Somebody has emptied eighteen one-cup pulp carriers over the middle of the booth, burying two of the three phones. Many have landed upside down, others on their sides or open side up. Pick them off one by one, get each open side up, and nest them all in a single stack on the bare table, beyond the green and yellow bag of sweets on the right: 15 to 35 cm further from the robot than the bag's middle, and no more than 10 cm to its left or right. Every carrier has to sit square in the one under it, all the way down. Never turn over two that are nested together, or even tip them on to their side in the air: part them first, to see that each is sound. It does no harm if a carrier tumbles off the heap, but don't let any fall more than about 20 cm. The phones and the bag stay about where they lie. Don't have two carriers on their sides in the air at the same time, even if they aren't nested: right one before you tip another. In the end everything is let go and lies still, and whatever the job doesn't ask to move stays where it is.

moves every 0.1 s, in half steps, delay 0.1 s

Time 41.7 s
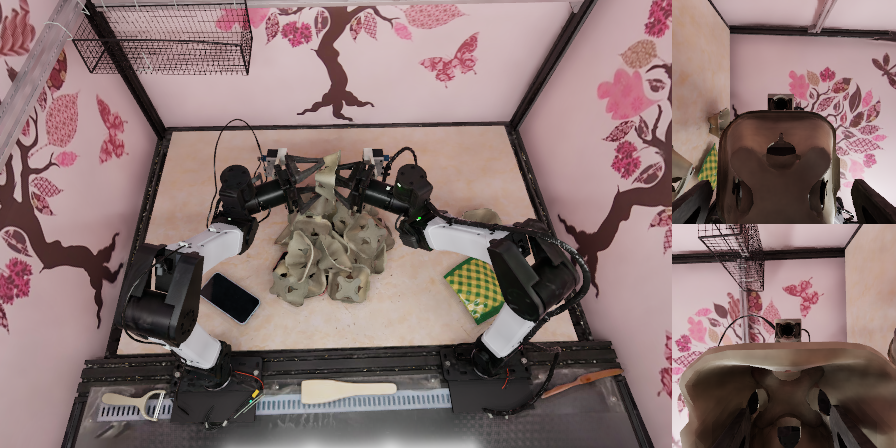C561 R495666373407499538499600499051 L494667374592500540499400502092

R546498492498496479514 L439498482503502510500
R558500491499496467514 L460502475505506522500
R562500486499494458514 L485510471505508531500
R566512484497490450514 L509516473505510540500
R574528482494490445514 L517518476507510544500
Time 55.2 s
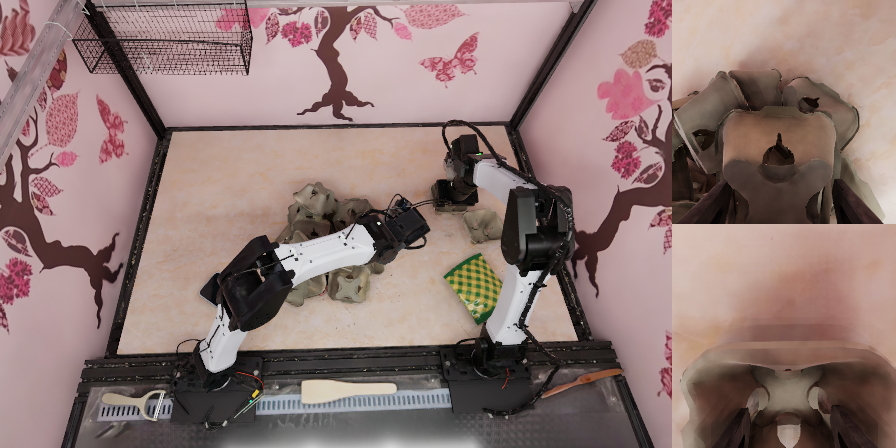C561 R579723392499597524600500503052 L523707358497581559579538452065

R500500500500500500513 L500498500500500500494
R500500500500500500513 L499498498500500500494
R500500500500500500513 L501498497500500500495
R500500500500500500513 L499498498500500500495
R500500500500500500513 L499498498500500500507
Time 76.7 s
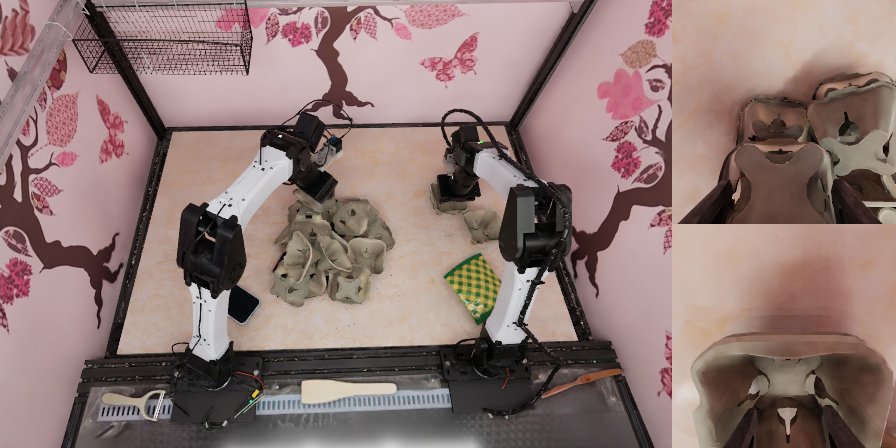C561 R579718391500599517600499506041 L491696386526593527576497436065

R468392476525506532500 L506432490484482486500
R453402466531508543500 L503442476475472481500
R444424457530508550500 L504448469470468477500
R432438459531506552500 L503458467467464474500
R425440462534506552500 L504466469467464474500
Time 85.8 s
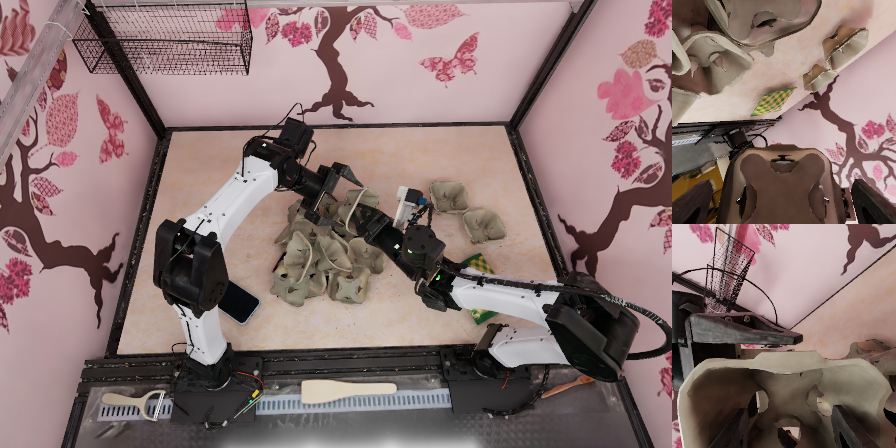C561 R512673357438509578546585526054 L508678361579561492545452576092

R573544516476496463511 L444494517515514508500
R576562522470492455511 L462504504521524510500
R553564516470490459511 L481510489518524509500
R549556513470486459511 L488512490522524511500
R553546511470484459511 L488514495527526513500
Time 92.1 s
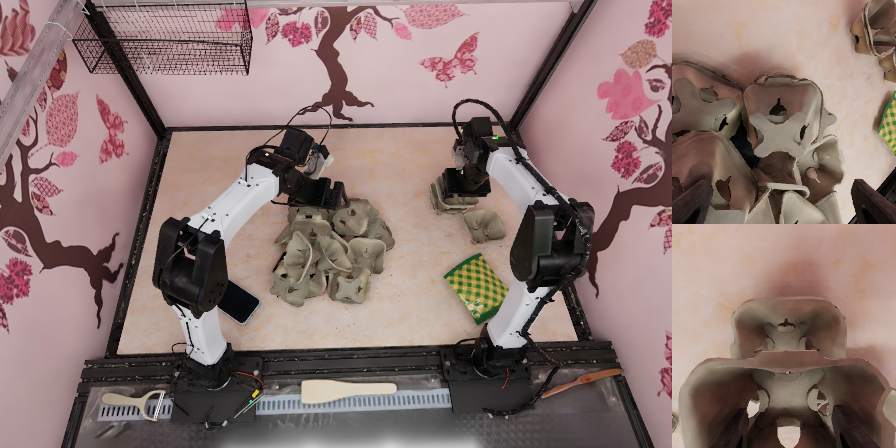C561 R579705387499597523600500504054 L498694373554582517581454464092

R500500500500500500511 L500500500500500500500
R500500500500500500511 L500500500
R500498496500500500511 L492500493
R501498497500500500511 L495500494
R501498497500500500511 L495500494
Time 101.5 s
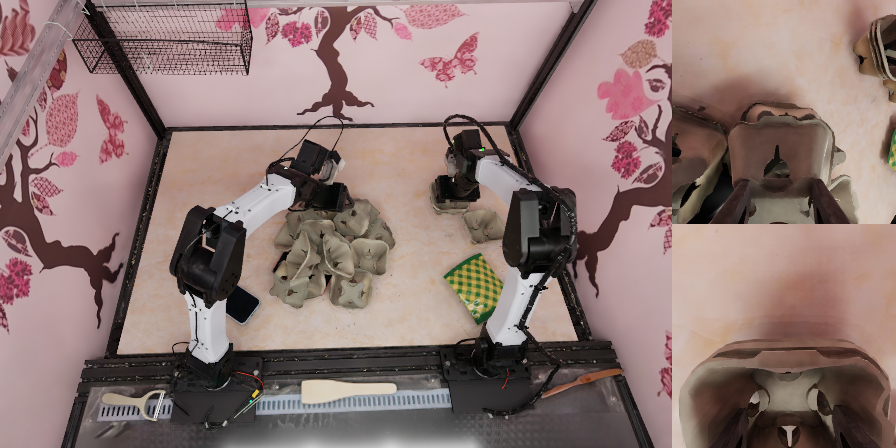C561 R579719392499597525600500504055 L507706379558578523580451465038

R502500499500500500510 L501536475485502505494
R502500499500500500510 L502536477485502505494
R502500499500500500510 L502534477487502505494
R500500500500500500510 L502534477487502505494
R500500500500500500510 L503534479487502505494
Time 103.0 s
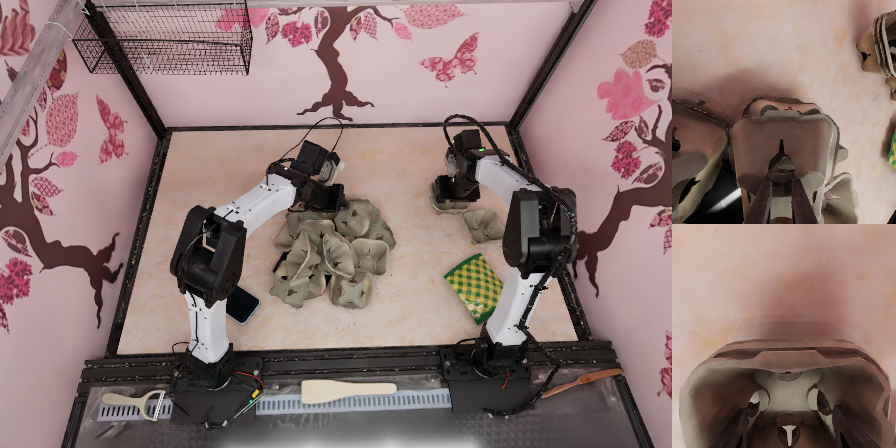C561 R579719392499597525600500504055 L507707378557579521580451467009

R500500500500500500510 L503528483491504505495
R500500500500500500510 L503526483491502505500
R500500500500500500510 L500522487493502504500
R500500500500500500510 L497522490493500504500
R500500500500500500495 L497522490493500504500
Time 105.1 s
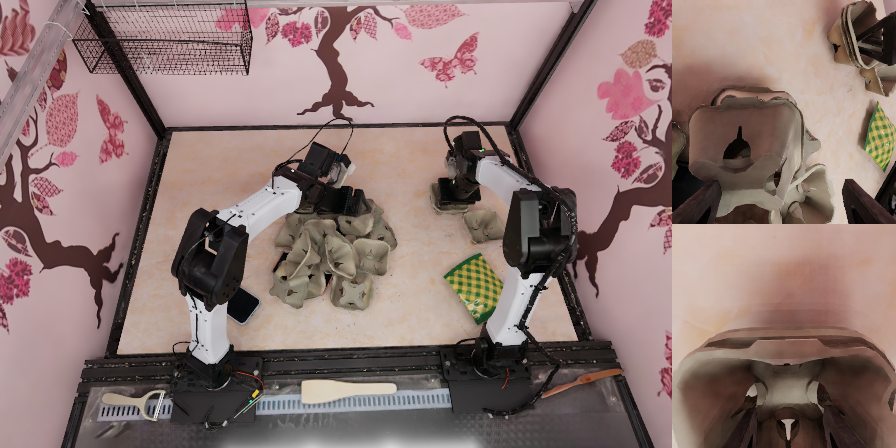C561 R580720390499597522600500504043 L514703373564575516575445463083

L456538525501490515506
L456542527501490515500
L457542526501490515500
L457540526501490515500
L444528522501490515500
L433514518499490516500
L407486507498490519500
L384456496497492520500
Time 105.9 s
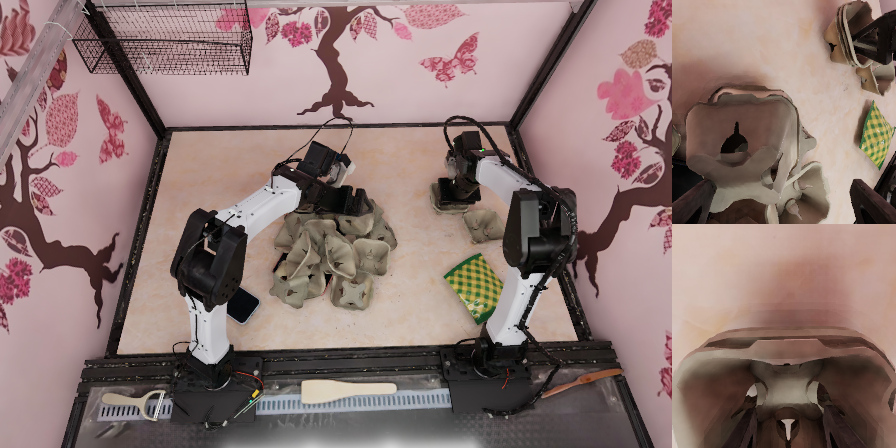C561 R580720390499597522600500504043 L513702373564575516574444463091

L385448491496492518500
L414430486499496512500
L461416489510502502500
L488414499519504497500
L497420511521504494500
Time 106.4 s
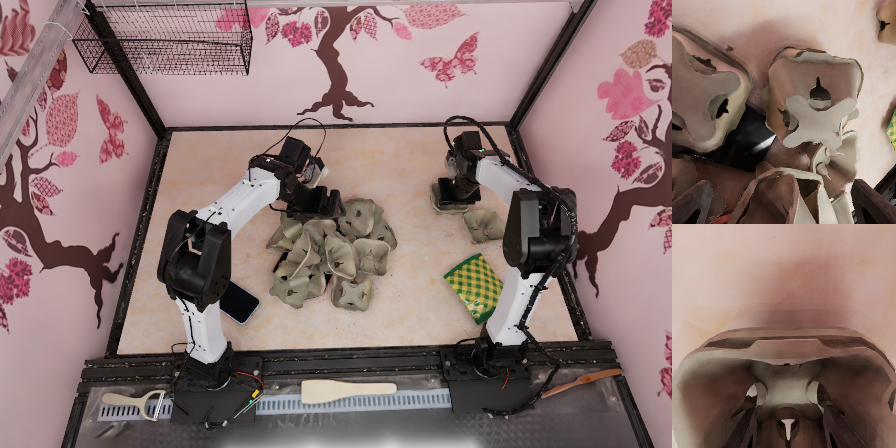C561 R580720390499597522600500504043 L496704370554584509583450474092

L500424518523502493500
L501426520523502493500
L504424521523502493500
L503430519521502494500
L501450515515500495500
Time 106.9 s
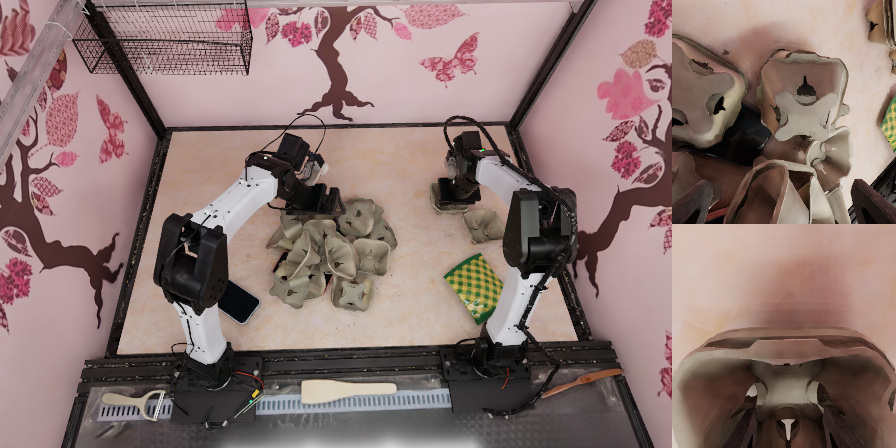C561 R580720390499597522600500504043 L496698370555583512581450470092

L499480507508500498500
L497504504
L497512504
L496512502
L498510501
L498510501
L500510500
L500510500
L500510500
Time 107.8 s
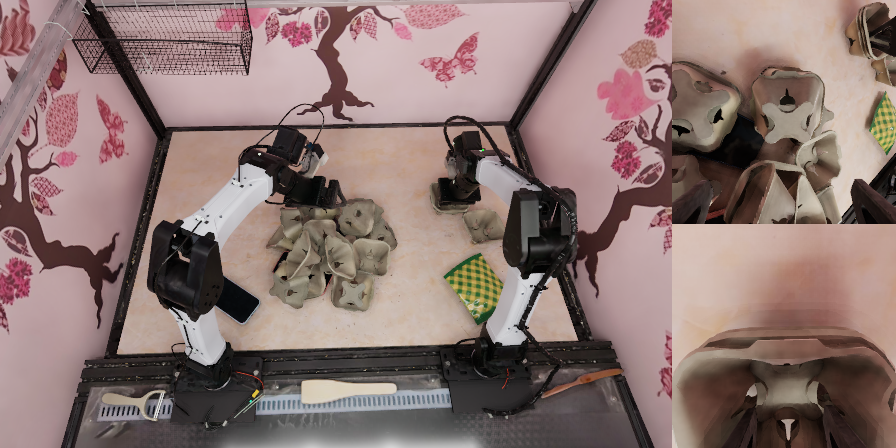C561 R580720390499597522600500504043 L496692372556581517580451467092

L500510500
L500508500
L500506500
L500506500
L500506500
L500504500
L500504500
hold
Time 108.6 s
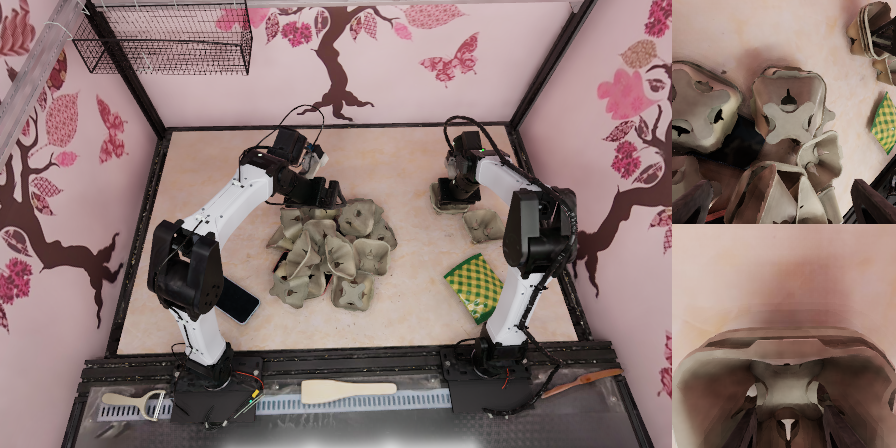C561 R580720390499597522600500504043 L496693372556581516580451467092

hold
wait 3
R500484500 L498496505502502504500
R500468500 L497492511504506507500
R495438494502498504500 L492486520507512514500
R488410495505498506500 L489478528510518520500
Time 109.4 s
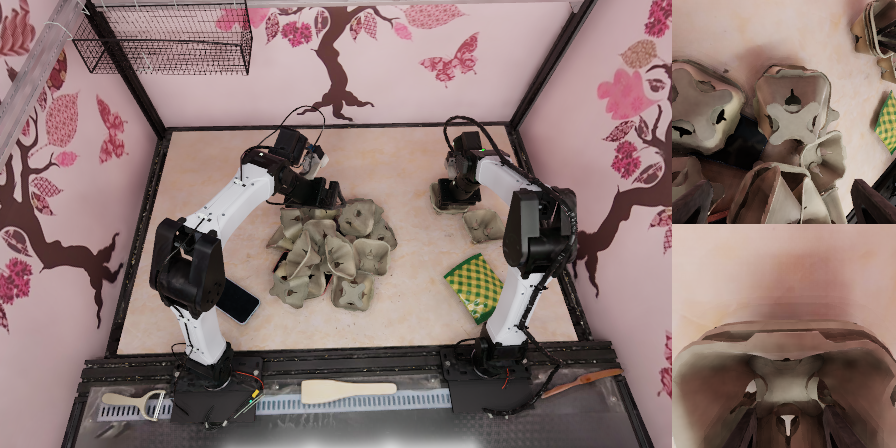C561 R580719389499598520600500504043 L496694373555582515581452466092

R486398494508498507500 L486476525511518521500
R474394480511494512500 L483488520509522522500
R462400465512492519500 L478500514506524526500
R456408453509490522500 L478504514506524526500
R448414446508488525500 L476510515506526529500
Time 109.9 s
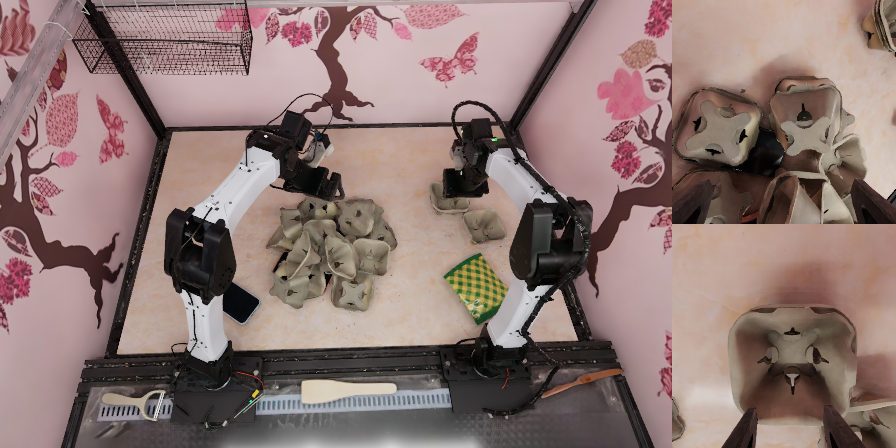C561 R578704387495597525600504506043 L494692379547587516581465454092

R442426440506486526500 L477514512505526527500
R440432434505486527500 L476518515506526526500
R453452452502490521500 L480512506504520521500
R452448455505490522500 L479518506504520521500
R450446451506490524500 L480522510504522521500
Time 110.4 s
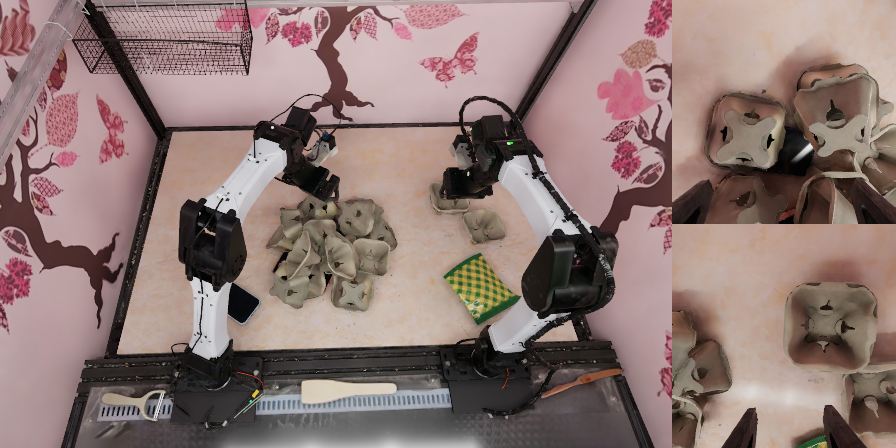C561 R571691378482594529598515512043 L491697383536592513578477442092

R443434441506488526500 L480530513505526522500
R452442455505490522500 L482522509503520519500
R452442455506490524495 L483526506502518517500
R450444451504490525495 L486528507502518517500
R444432443506490529494 L486536512504520516500
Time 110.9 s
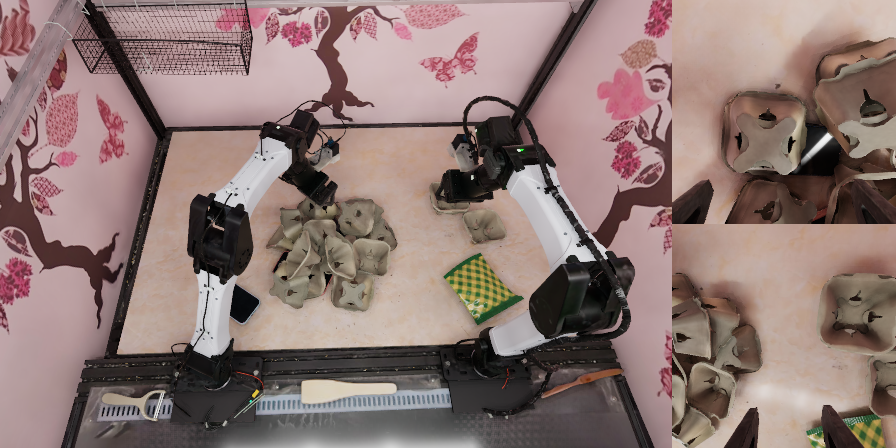C561 R564682370471590531595525518039 L489703385528596510572486432092

R454442454506492524494 L489528510502516513500
R453442452506490524494 L496530509503512510500
R450444451504490525494 L502530508504508507500
R444434443505488527500 L505538511503506505500
R454444454505490522500 L505536504500506504500
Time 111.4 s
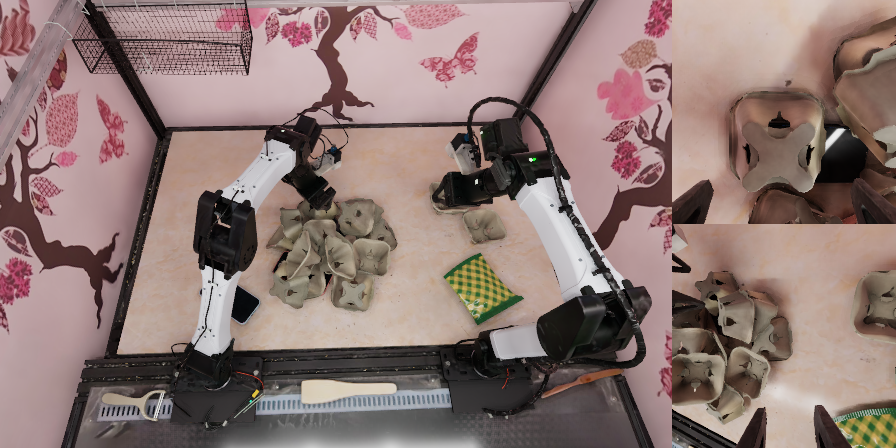C561 R557672362459585533591534524029 L487710387523597510568492427092

R459442458505492522500 L507536501
R459446465505492522500 L507530496
R459444465505492522500 L509524495
R461440468506492521500 L507520496
R466442473508494521500 L507518496
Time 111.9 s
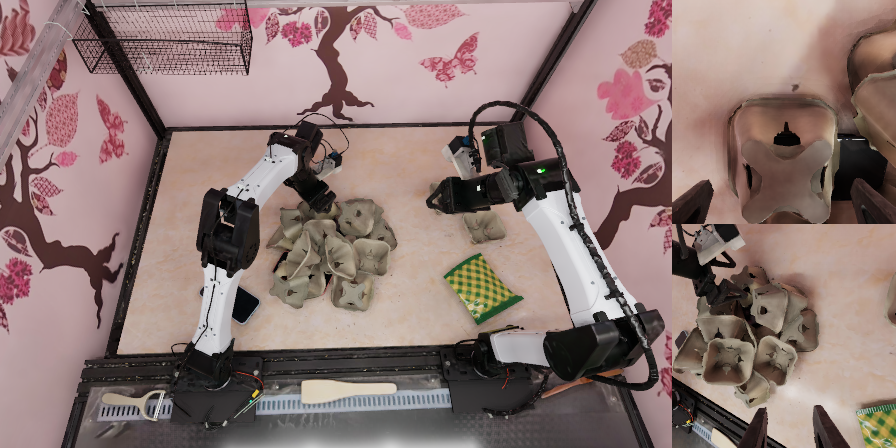C561 R552665354451581532586542528029 L487716389522597510567492426092

R471448479509494518500 L507516496
R473454482508494516500 L505516493
R474458484507494514500 L507514492
R474458484507494514500 L506514490
R476456483507494514500 L507514492
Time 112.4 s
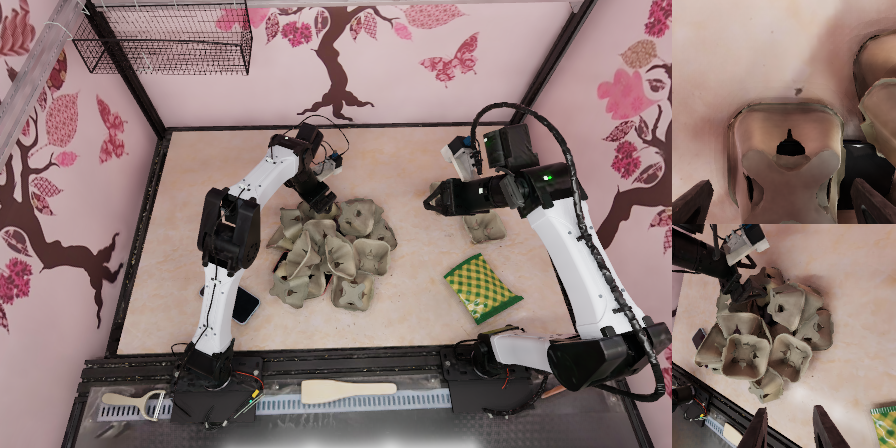C561 R549661351446578533584545530029 L488717389522597510567493426092

R477454485507494514500 L506514490
R479456486507496514500 L506512490
R481462489508496512500 L505510488496502502495
R485468492507496510500 L506508490496502502495
R484470495507496510500 L505508488496502502494
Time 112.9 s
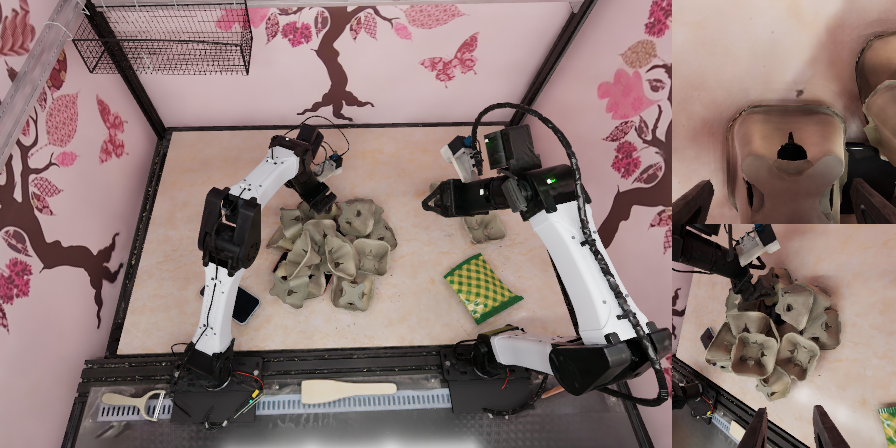C561 R547659350444576533582547531029 L488718390522597510567493426090

R485472497507496510500 L506508490496502502494
R485472497506496508500 L504506491496502502494
R487474497506496508500 L503506492498500501494
R491478500505498506500 L499502494498500501494
R496488502 L498500496499500503494
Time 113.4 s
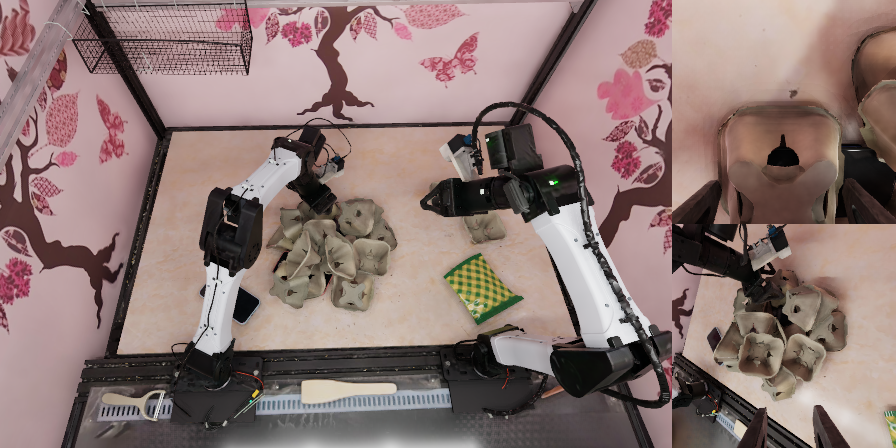C561 R546656349441574533581549533029 L489720388522597509566492425080

R497494504 L500494500501500502494
R500498504 L501494502502500499494
R500498504 L501494502502500499494
L501494502502498499494
L499494503502498499494
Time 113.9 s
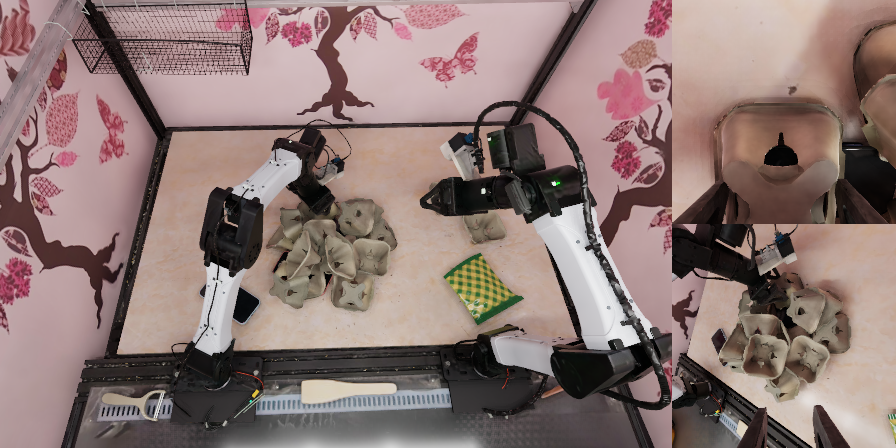C561 R545655349440573534580550534029 L489720388521597509566492425069

L499494503502498499494
L499494503502500499495
L499494503502500499495
L499494503502500499507
L501494502
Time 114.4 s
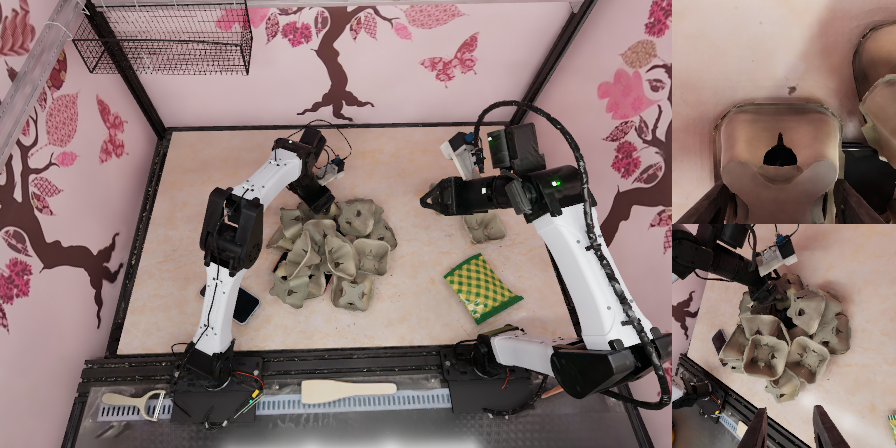C561 R545655349440573534580550534029 L489720388521597509566492425068

L501494502
L501494502
L501494502
L501494502
L501494502
L501494502
L501494502
L501494502
L501496502
L503496501
L501496502
L500496500
L500496500
L502496499
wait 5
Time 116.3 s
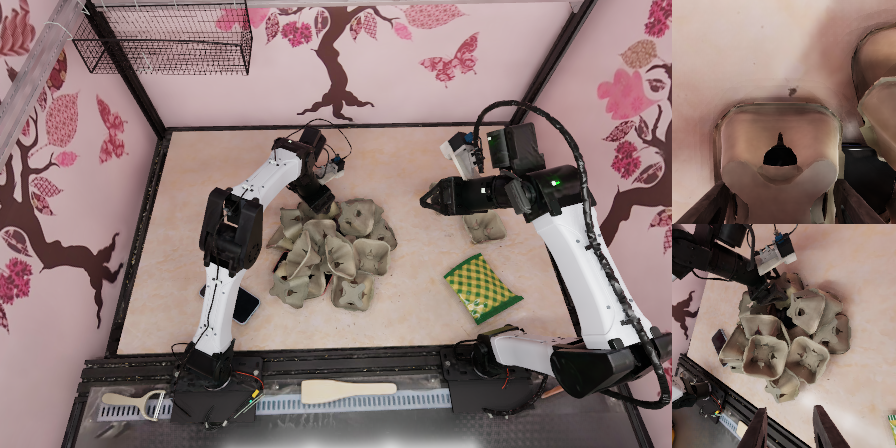C561 R545655349440573534580550534029 L489720388521597509566493425068

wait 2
R497496504500502504500 L500492500
R496490505500506509500 L500480500
R488490511499512521500 L500452500497498499500
R479494515500518531500 L501422502498498496500
R474502515498518539500 L504404500494494488500
R474504515497518542500 L506404490488492481500
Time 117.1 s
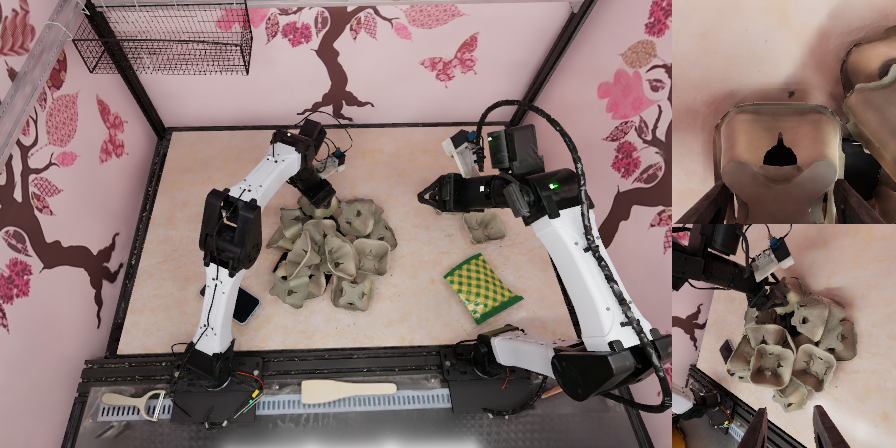C561 R544655351437568538578556528029 L490712390522597511566493425068

R475496517499514538500 L502424481481490480500
R474496520500514540500 L502428477476486474500
R474496520500512545500 L504432473471484470500
R479496515502510539500 L507452474472486472500
R476494519499510543500 L513466473468486467500
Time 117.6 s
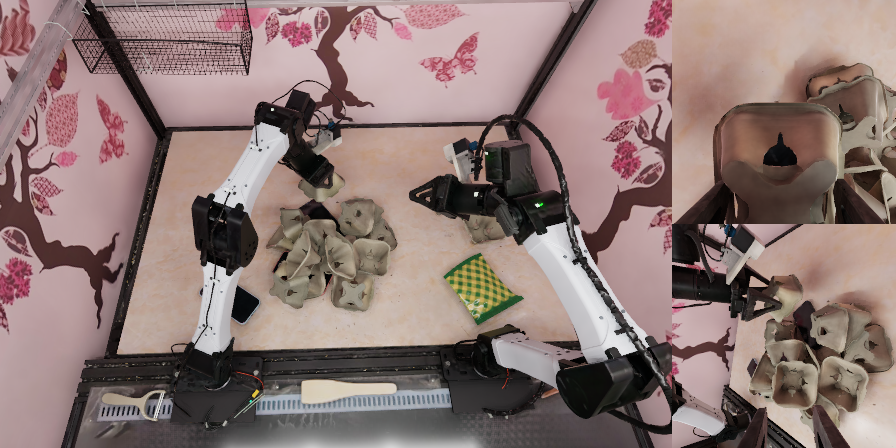C561 R540659354429555543567573516029 L491690390536592512569482430068

R471490522500508549500 L519478470463484463500
R469496523499506555500 L525474474462482456500
R468496525497504555500 L527470477463480454500
R466490526498502557500 L531464477466480450500
R467486528499500559500 L535456476467480449500
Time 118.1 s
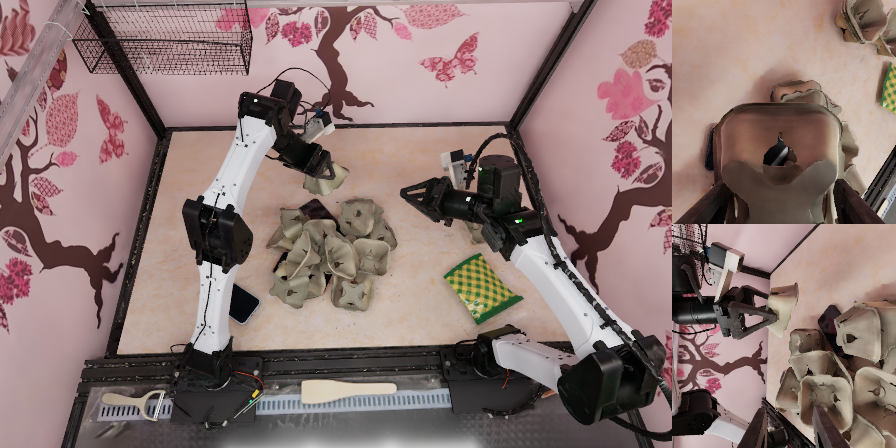C561 R536663359420538546545589506029 L493682386555583503569457442068

R466494526497496555500 L537454476471480447500
R468500525496492554500 L539448484478480444500
R468500521497488551500 L538454487480478443500
R471504517499486547500 L538460492482478442500
R477514507502488539500 L539464498484478443500
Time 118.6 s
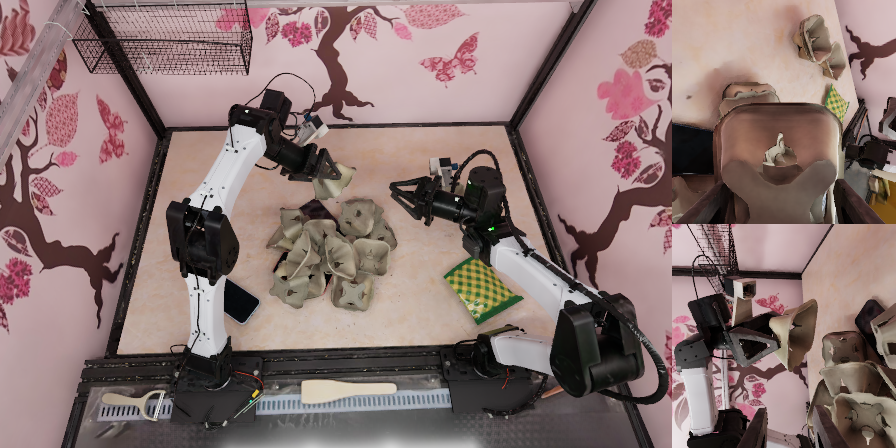C561 R530668366412516544516599497029 L497678379575567499561430463068

R485522501507490530500 L541464501486480442500
R492506493511492521500 L541464506487482444500
R496488488514494513500 L539464507490482445500
R497476486513496509500 L538462508492486448500
R500484487512496505500 L536460504493486452500
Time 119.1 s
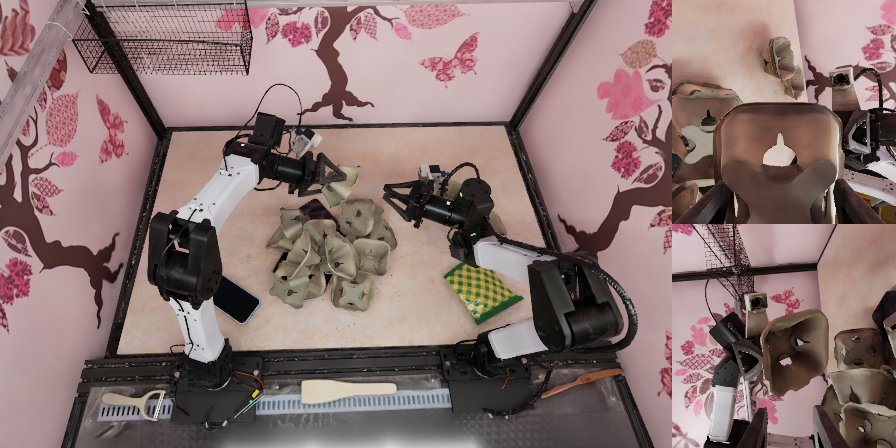C561 R528673368409504541502600494029 L502678376589544506545412483068

R500494487508498503500 L537452506496488453500
R500498487 L535450502497490454500
R501502488 L532448502497490454500
R500500491 L530446501498490456500
R500496496 L526448498498488456500
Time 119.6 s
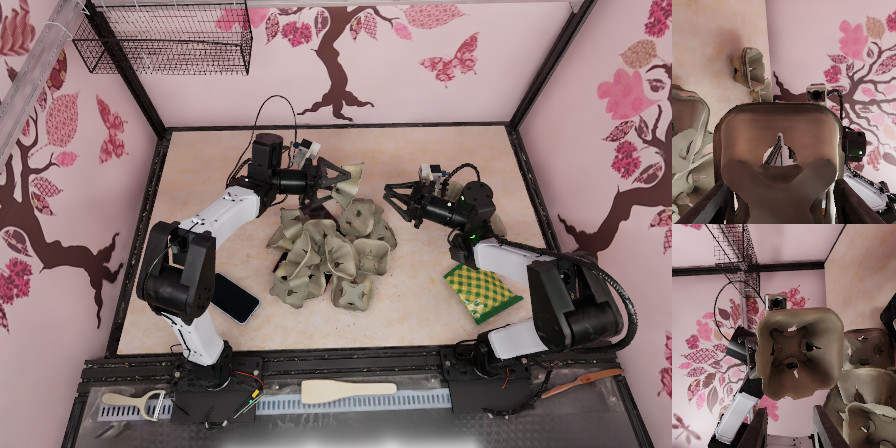C561 R528673367408501540500600498029 L507677375596524514525403497068

R498494496 L524448499499488458500
R499496498 L517452503503490467500
L511460508507492474500
L507476510508492480500
L506496508505494484500
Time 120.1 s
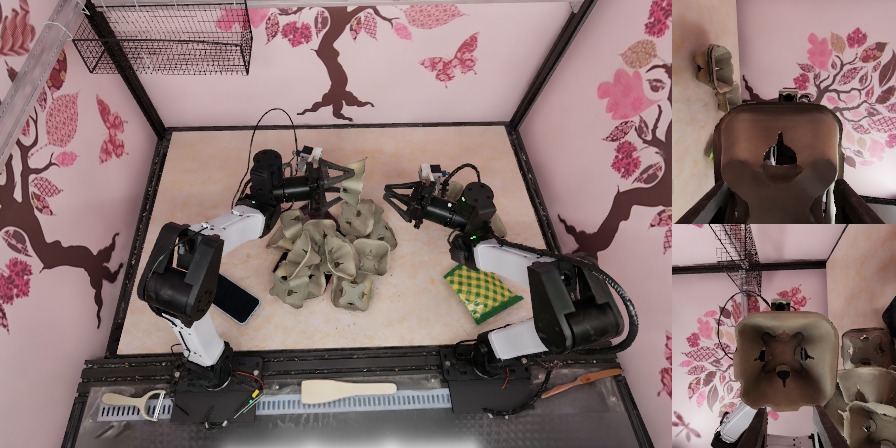C561 R528672367408501540500600499029 L510672373598507519506400503068

L508510507503494487500
L507512510504496491500
L506516512502496495500
L505518513
L504522512
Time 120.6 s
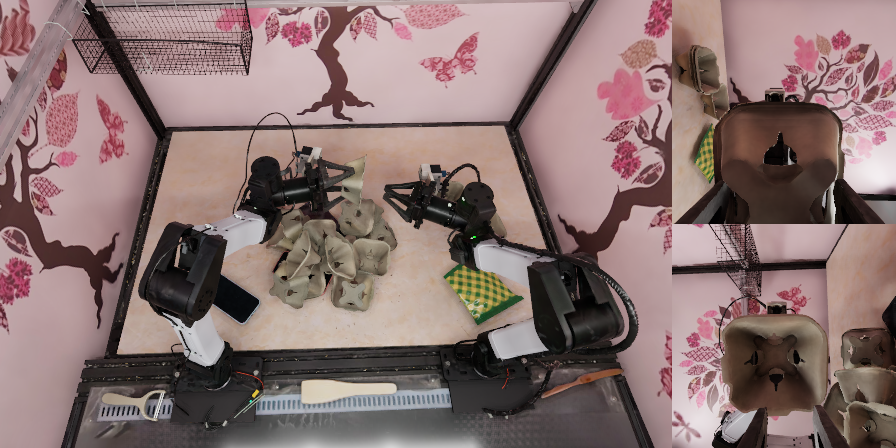C561 R528672367408501540500600499029 L510670372598500521500400502068

L505524511
L505524511
L505520509
L501512506
hold
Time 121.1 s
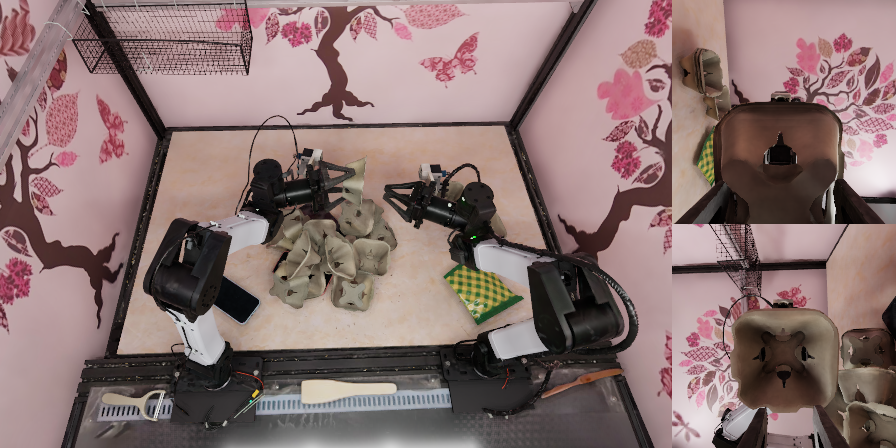C561 R528672367408501540500600499029 L511672373598500522500400503068

hold
hold
hold
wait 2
R485496505500498500500
R470490511501496502500
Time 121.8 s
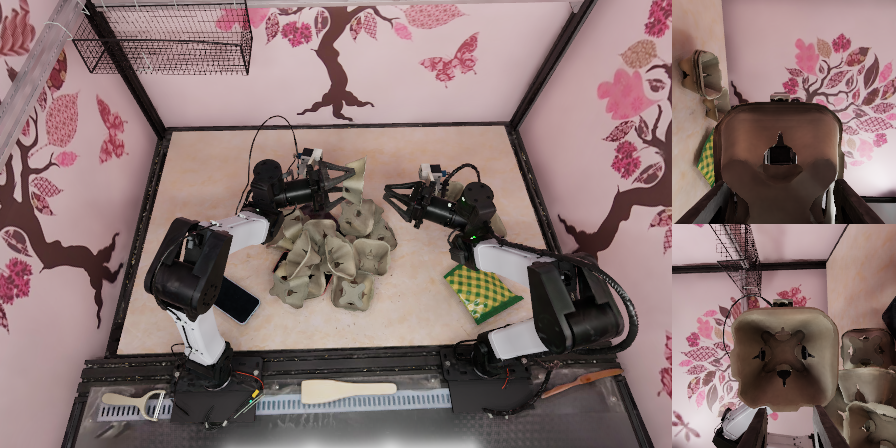C561 R527672366408501540500600499029 L511672373598500522499400502068

R444490522502494504500
R428488539502494504500
R440490542
R449488542503504505500
R456488541503508505500
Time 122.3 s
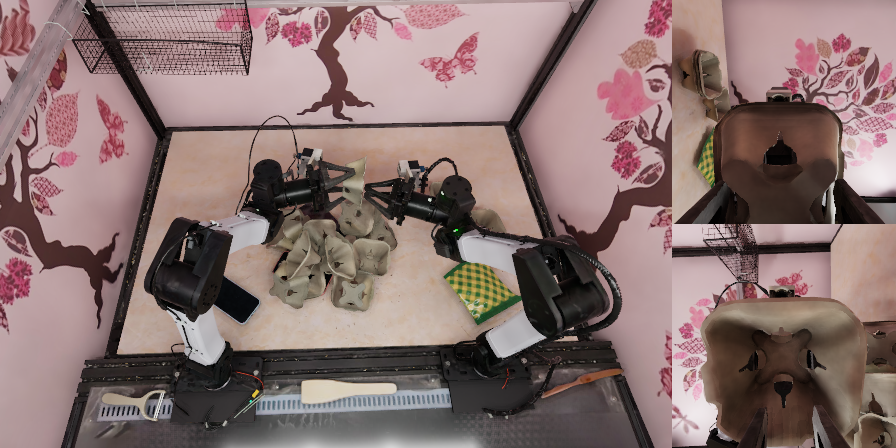C561 R516672367405500532500600499029 L511672373598500522499400502068

R463490537502508504500
R474492533502506504500
R489490528502506504515
R495494525500506504515
R497494521500506504509
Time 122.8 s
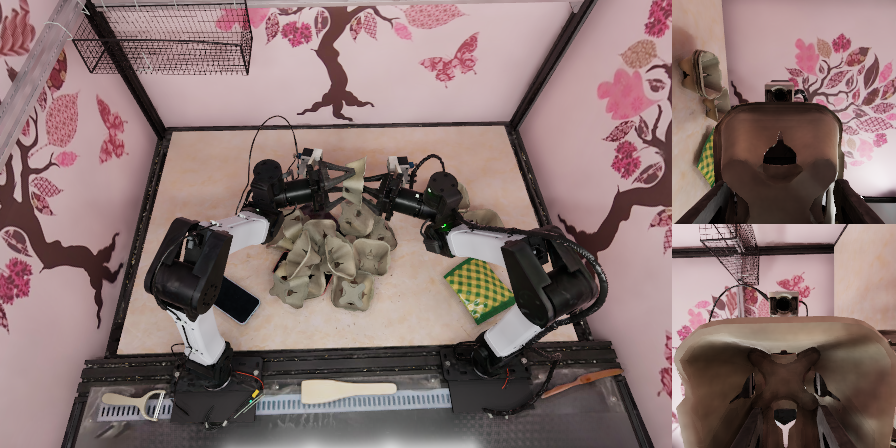C561 R510672370406500533500600500038 L511672373598500522499400502068

R497492520
R496492518
R497492517
R498494514
R498492510
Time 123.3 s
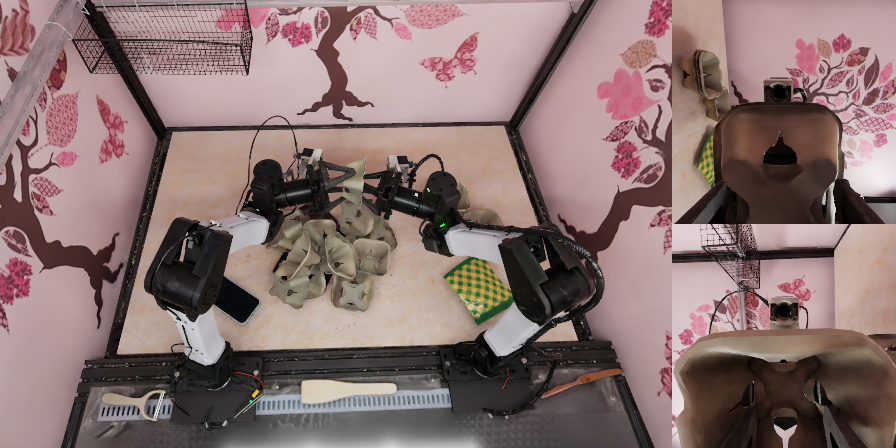C561 R510672372406499535499600499043 L511672373598500522499400502068

R500494504503500501523
R499496503502500499523
R500498500502500499513
R500498500502500499512
R500498500502500499512
R500498500502500499512 L500500500500500500526
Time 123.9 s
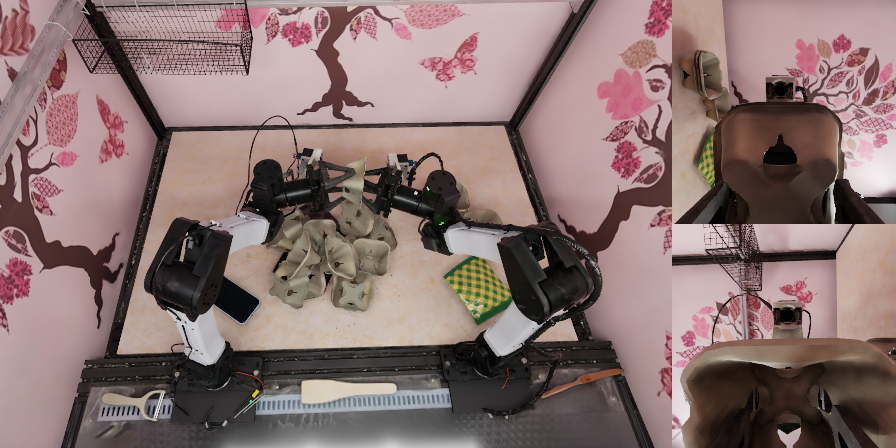C561 R510671373407498536498600500052 L511672373598500522499400502068

R500498500502500499512 L500500500500500500526
R511500499501500497512 L484498499503500501515
R520506499498500496512 L470498498
R538512499498498487512 L449490488507496505500
R555518497498498479512 L432478481512492510500
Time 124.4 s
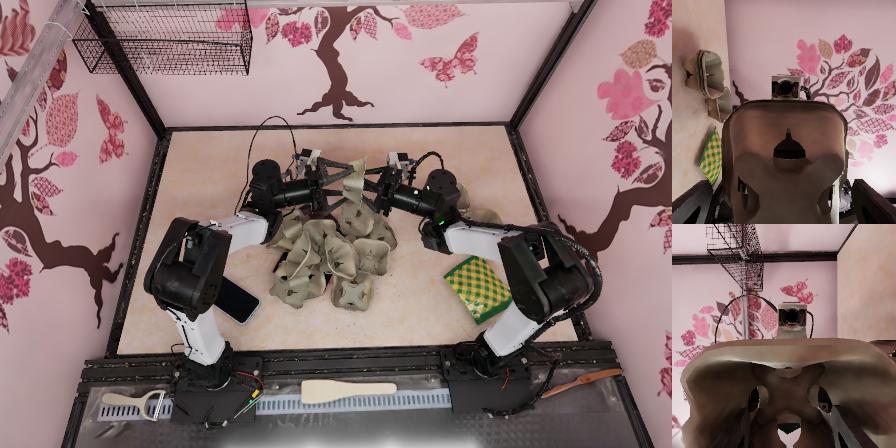C561 R511671373407499536499600501052 L509674374597501523500400503092

R562520493497496468512 L434454464524486517500
R560522490496492462512 L446434451534484523500
R556530487493490456512 L450442438538482530500
R555542485492488454512 L447464435534478536500
R557552480487488453512 L440494434528478542500
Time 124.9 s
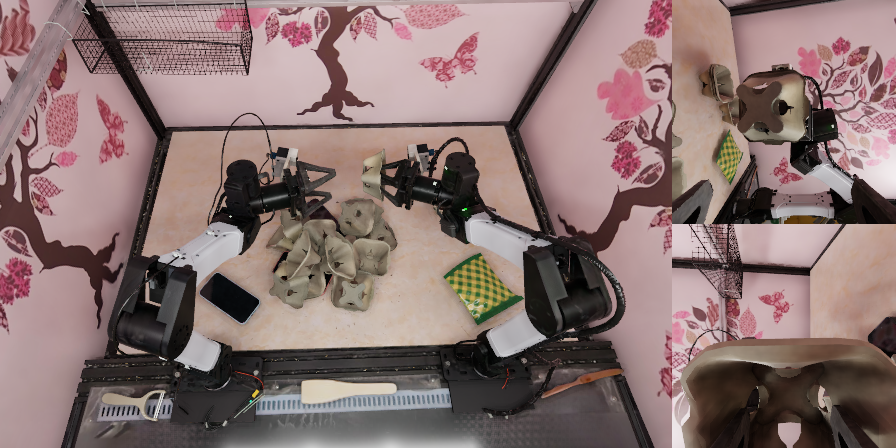C561 R522672377409516539518598503052 L498665366595508532512401489092

R555554476485488454512 L435512434523478545500
R544544471486488464512 L446522451516484537500
R544542468489490465512 L446530447514488536500
R548542471488490463512 L444534443513490538500
R548536475489492465512 L446530442512490537500
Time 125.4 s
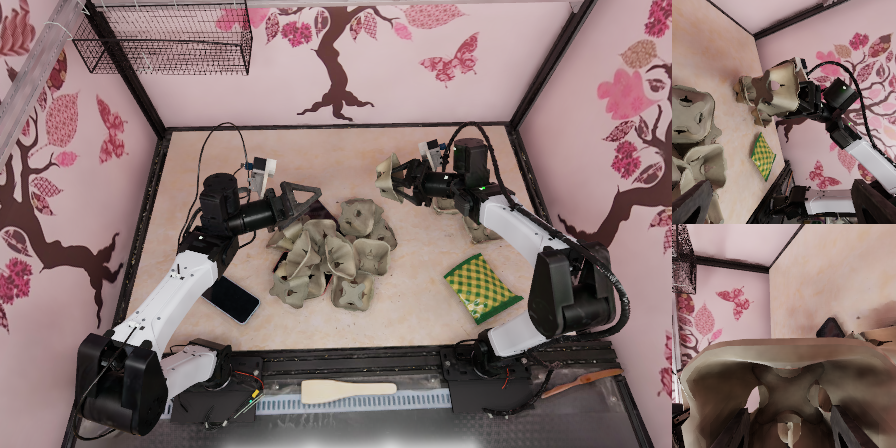C561 R532678378415539535542591501052 L488664354587522543534409478092

R554534482490494463512 L445526436516494537500
R555548481486494460512 L443534432515496537500
R553554480483496462512 L446542438510496537500
R555558481483496462512 L446546433508498538500
R558558477482496460512 L446550433509502540500
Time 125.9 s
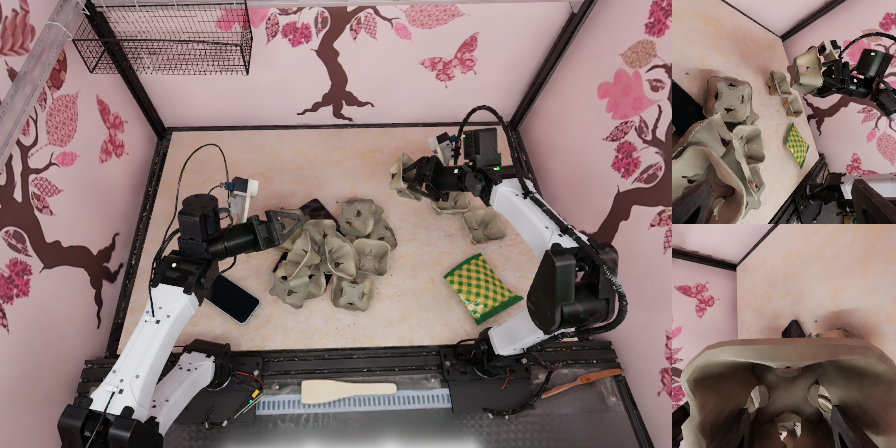C561 R541680379425556534561579504053 L478667343580535550553420471092

R557552480484498463512 L449552436508502538500
R560548481483498462512 L451560435507506539500
R562548480482498460512 L452566432507508539500
R555546481484498463512 L456564440506508538500
R559548479483498462512 L460568440504512538500
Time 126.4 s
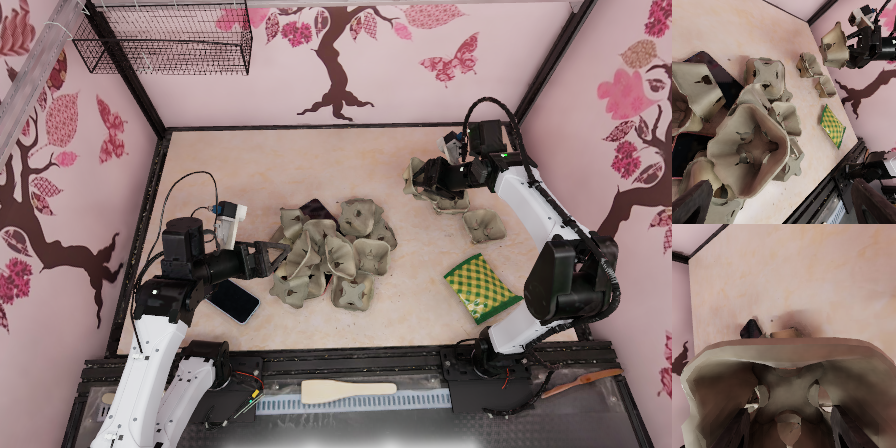C561 R550685380440573533578563504053 L468675332570549552569436466092

R562548477482498460512 L463572440505516540500
R557544480482498464512 L466570450503516537500
R562544480483498462512 L468578451501518538500
R565546478483498457512 L473582456504520538500
R558542477484500463512 L478570462503518532500
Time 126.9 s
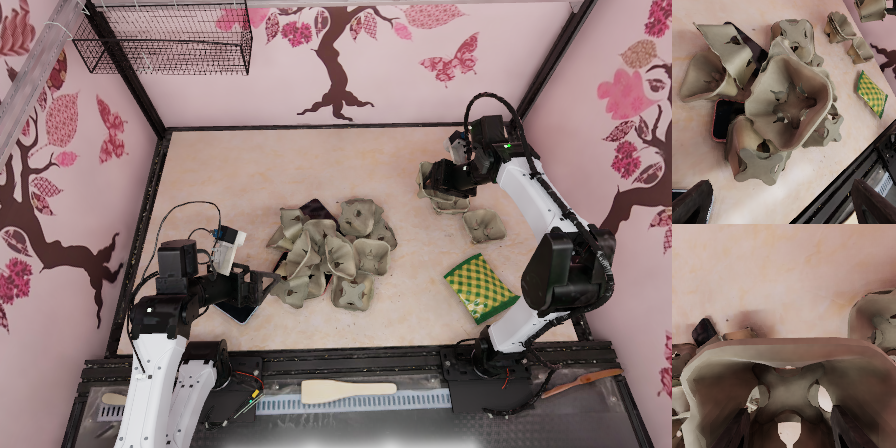C561 R560689381458585531590543504053 L461687323562562548579454459092

R563542479483500462512 L483556471502514526500
R563542479483500462512 L486538482504512521500
R560538481485500465512 L489530488504508516500
R553536477484500468512 L493520490503506510500
R549532477484502472512 L496510493503504505500
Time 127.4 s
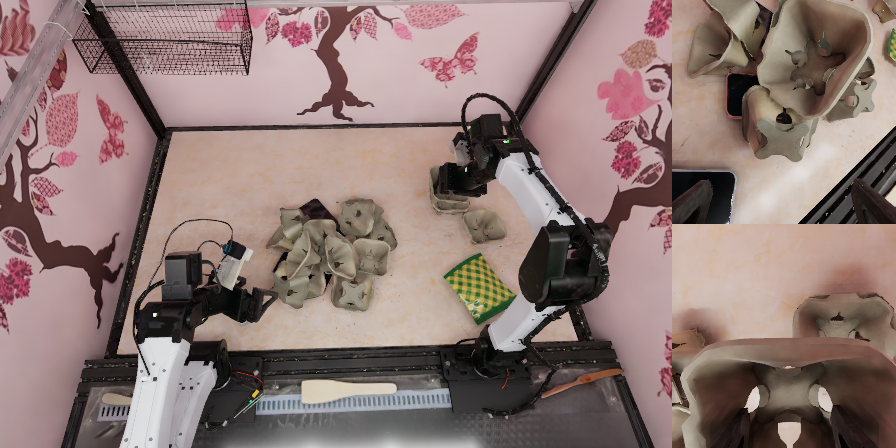C561 R570694382478593530598521505053 L459696319556570544581465453092

R543530478484502477512 L497506495
R537528476485502479512 L499504494
R533526476485502483512 L499504494
R526524476485502488512 L499504494
R524524477485502488512 L499504494
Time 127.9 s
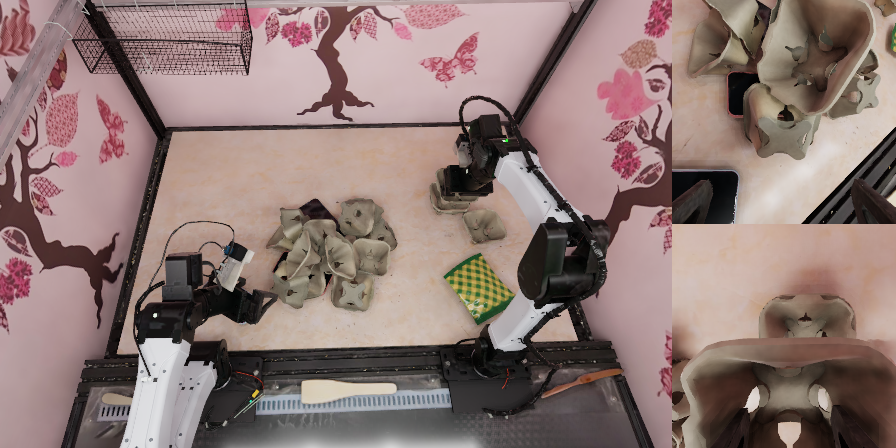C561 R576696383491595530600507506053 L458697318555571544581467451092

R526524476485504488512 L498502496
R526524476485504488512
R521522476487504491512
R514522475486502494512
R511520474485504497512
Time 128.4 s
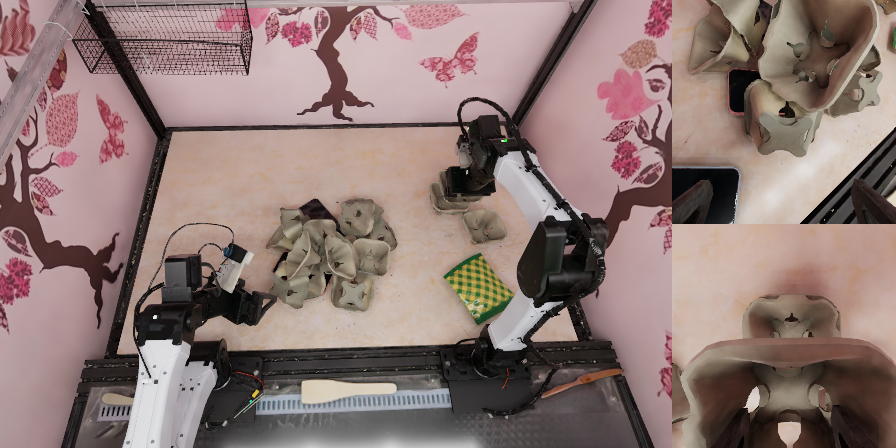C561 R578697383497596529600501506053 L458698318555571544581467451092

R510520475486504498512
R507520474485504501512
R507520474485504501512
R505518475487502500512
R503514480489502501512
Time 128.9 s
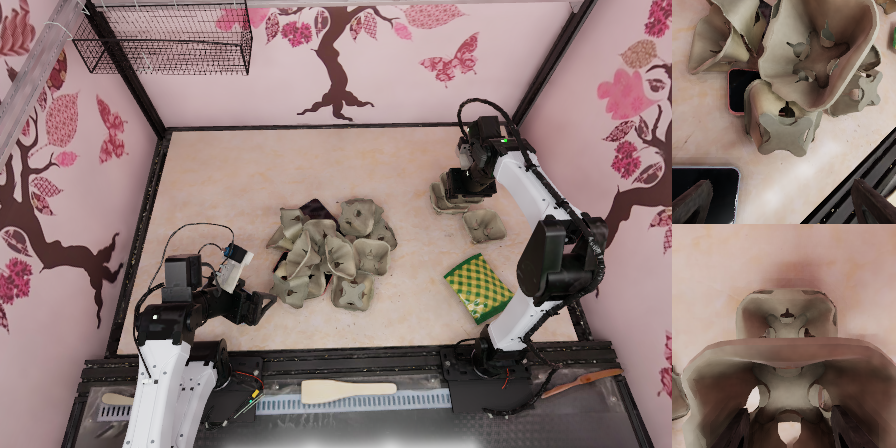C561 R579698382499596527600500505053 L458698318555571544581467451092

R500508487494502501512
R500506491496502500512
R500506496498502501512
R499504498498500501512
R499504498500500500512
